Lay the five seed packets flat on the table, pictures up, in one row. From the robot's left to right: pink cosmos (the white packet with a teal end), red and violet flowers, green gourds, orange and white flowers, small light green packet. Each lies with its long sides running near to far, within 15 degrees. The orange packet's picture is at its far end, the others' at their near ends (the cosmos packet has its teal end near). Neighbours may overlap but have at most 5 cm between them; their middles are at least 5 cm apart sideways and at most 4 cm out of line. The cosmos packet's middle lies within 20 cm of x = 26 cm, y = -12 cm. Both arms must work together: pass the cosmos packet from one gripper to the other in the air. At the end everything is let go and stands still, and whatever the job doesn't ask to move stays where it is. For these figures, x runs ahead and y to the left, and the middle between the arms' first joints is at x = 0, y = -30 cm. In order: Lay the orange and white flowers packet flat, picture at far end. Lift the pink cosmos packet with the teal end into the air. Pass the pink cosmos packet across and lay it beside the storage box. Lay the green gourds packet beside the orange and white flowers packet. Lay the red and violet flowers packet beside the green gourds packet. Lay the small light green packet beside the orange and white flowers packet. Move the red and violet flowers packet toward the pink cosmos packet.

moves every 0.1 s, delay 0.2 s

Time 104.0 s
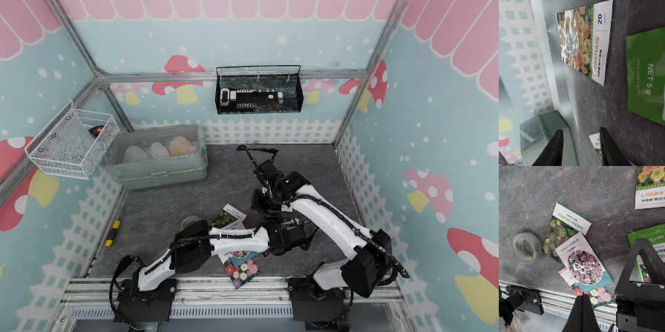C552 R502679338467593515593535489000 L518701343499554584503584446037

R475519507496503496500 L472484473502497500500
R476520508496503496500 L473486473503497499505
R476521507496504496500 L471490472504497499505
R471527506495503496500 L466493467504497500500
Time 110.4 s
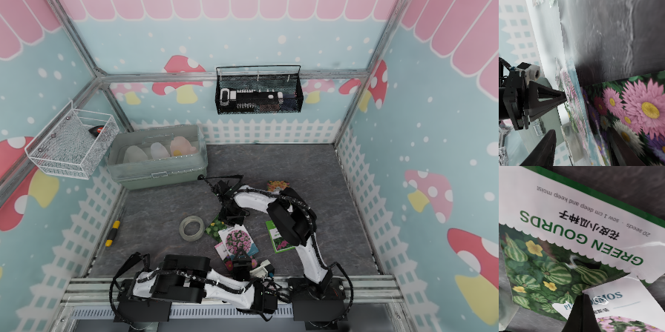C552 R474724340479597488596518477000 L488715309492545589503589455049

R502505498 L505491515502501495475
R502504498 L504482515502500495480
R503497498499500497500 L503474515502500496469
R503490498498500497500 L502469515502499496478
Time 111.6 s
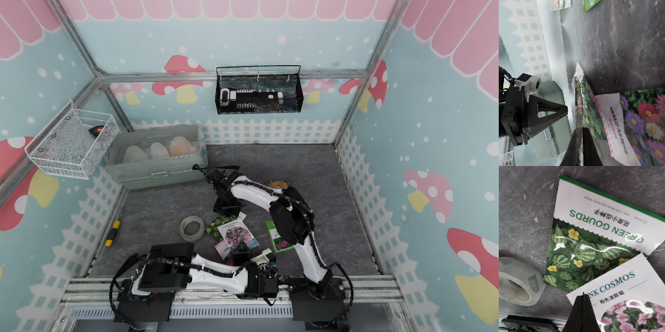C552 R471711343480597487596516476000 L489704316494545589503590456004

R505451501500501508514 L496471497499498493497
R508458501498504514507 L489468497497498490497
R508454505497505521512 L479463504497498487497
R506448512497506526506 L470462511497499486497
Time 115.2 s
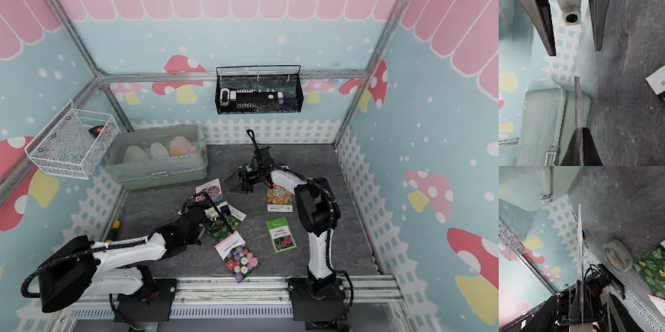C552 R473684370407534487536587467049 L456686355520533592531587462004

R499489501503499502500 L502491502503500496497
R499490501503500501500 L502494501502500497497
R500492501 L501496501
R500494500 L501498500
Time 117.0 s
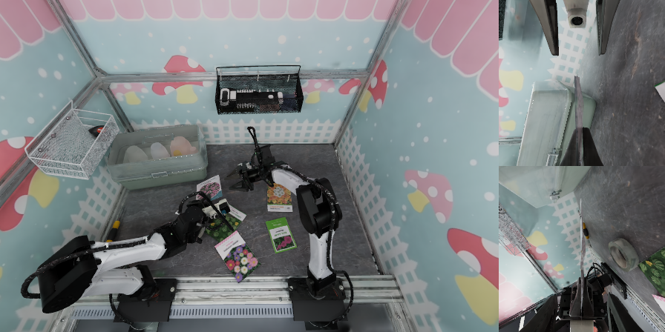C552 R473681370406532487534589469049 L456684356521528594536587466004

R479507492500503498500
R476509490498502498500
R479507495
R481508497
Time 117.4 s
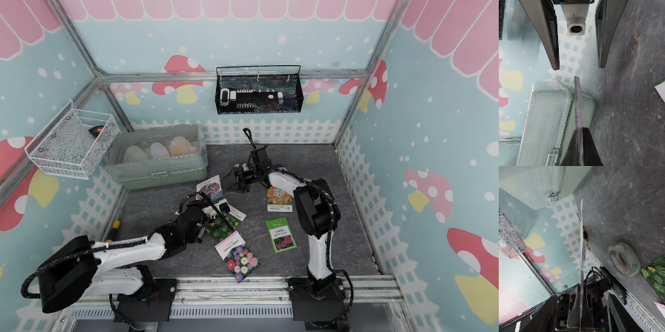C552 R468682369406534489535589471049 L456684356521529594536587465004

R482511497497502499500
R485513497497501499500
R488516497496501499479
R489518498496501498479
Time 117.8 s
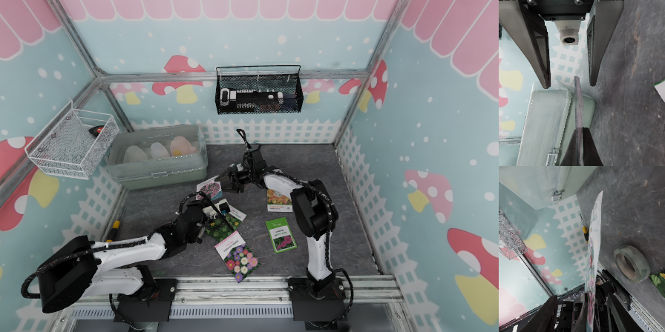C552 R463681368406533491534590473049 L456684356521529593536587465004

R489520498495501498489
R487519497496500498500
R486518497496500499500
R488517497496500499500
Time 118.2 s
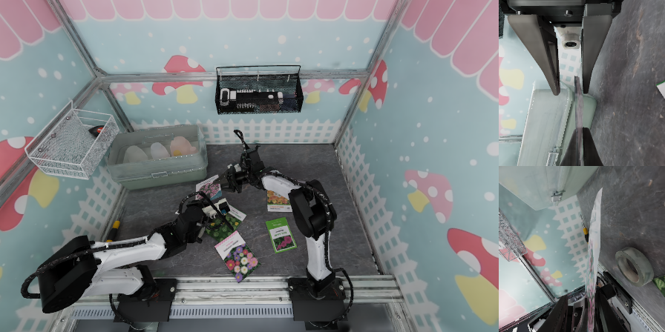C552 R461681368406533492534590473029 L456684356520528594537587466004

R491515498496500499471
R494513499496500499471
R494510499497500500490 L502503499
R494508499 L503504498499502502497
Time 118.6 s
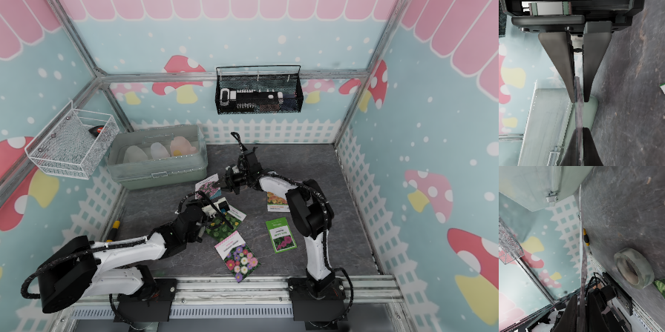C552 R459684368406534491535589471007 L455683357519527594538587467004

R494508499 L502504498499502502497
R495508499 L503504498499502502497
R495507499 L503503498499503501497
R497505499 L504502498500503501497
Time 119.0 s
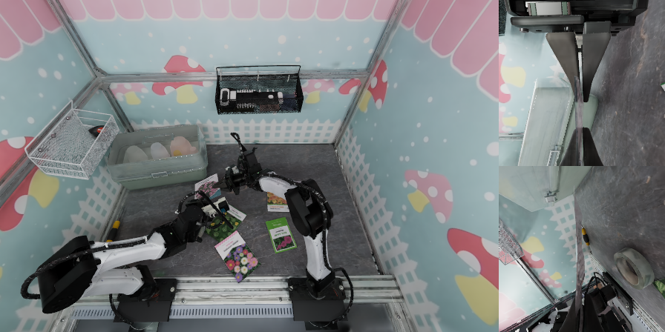C552 R458684368406534491535589470003 L455683357518528594537587467004

R498504499 L505501498500503500497
R498503499 L505500498500503500497
R498503499 L505500498500503500497
R499503499 L505500498500503500497
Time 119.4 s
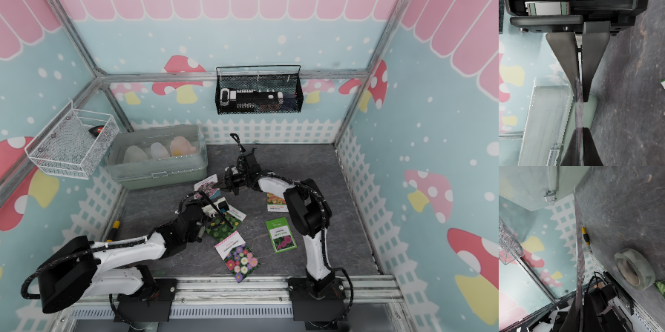C552 R458685368406533490534589470003 L454684357517529594537587467004

R499503499 L505500498500503499497
R499503499 L505500498500503499497
R499503499 L505500499500503499497
R499502499 L505499499500503499497
L505499499500503499497
L505498499500503499497
L505499499500503499497
L505499499
L505498498500503499519
L505498498500503499519
L501494487501502499528
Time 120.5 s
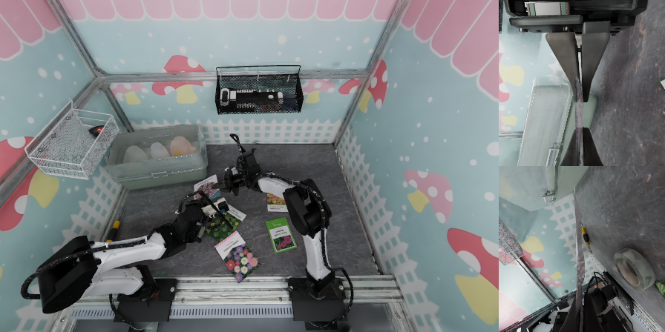C552 R457686368406533490534589469003 L454684357518529594536587466006

R505499501 L486490481501495499514
R507498503 L478487470502492500511
R506499501 L471487467501488501505
R505499500 L465492468500485502500
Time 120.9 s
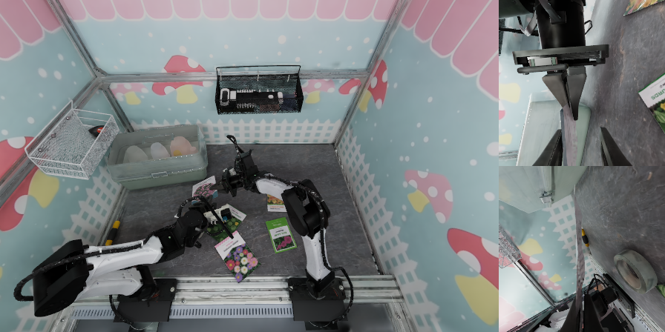C552 R455686367407534491535588469003 L461682350532529590533586461036

R499509505506500497498 L464500484500482504500
R491519509513502494498 L464506499500481505500
R483529514517503491498 L458510517495476503491
R478535519521505489498 L452507527490474498491
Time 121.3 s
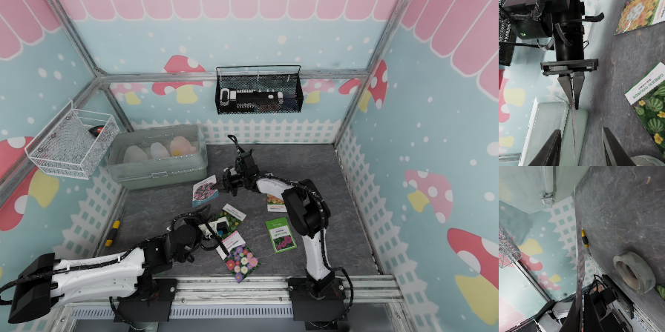C552 R456687368407535492536589471003 L461677338537528589533585459040

R474533520523505490498 L447503536487471494482
R475530521525506490498 L449497538487473491487
R482517520521505493498 L461498527491479493494
R484513521521506494498 L461501526490480494489
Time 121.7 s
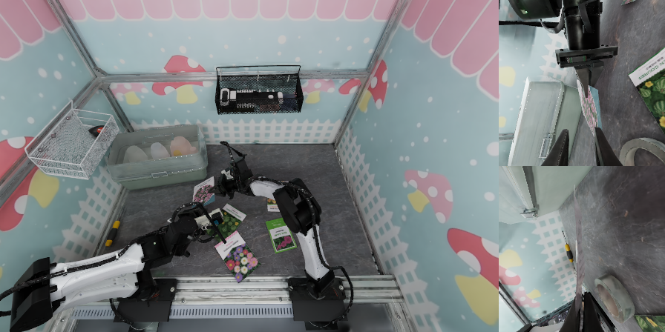C552 R451700371411546501545588483003 L452681344523538590541580456022

R485511521522506494498 L460501528488480493489
R486508518519505495498 L463497526491481494495
R489509512514503497498 L465496523492481494494
R492508509509502499498 L467498520492483495494
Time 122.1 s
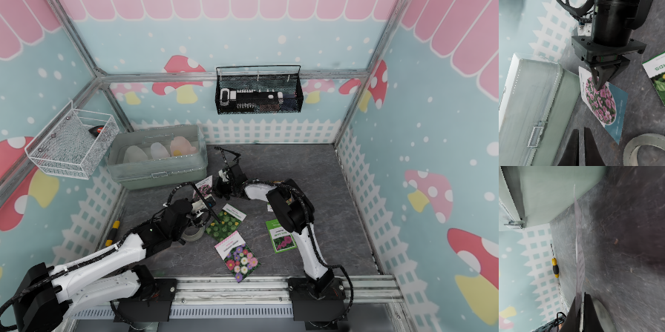C552 R448707375415551512551586495003 L443682352515548586552571452006

R494507508507502500498 L465499522492482496500
R495507506505501500498 L466496519494483497500
R495506504504501500498 L470496515495484497500
R496505503504501500498 L472496513496484498500
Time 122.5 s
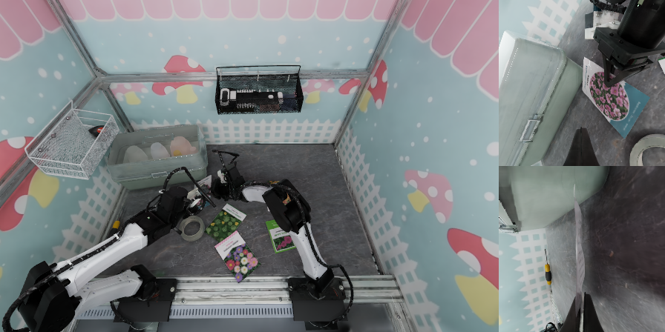C552 R446710377416552517553585500003 L438683358511556582560562450000

R496504502503501500498 L472496513496484499500
R496504502503501500498 L472496512497484500500
R497506501 L472495511497484500500
R497508500 L472495511498484500500
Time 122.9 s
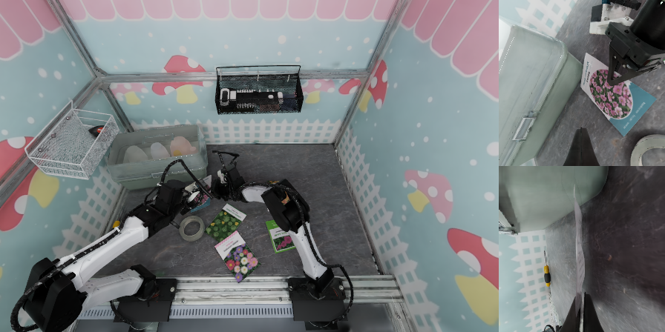C552 R446711377416552518553585501003 L436684360510561579565556448000

R497508500 L472495512498485500500
R497507499 L473495510499485501500
R498506499 L475495508500486502500
R498505499 L477494506501487503500
